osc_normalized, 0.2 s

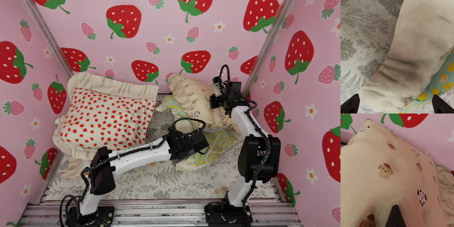R 512 -277 231, 79 27 -56, 33 -94 1, 0. L 241 -118 159, 48 -14 -86, 36 -87 34, 95. Camera -123 -48 876, 63 0 -78, -1 -100 0

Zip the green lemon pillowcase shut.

[-0.002, 0.014, -0.010, 0.005, 0.001, 0.004, 1.00, -0.012, -0.046, -0.071, 0.007, 0.012, -0.026, -1.00]
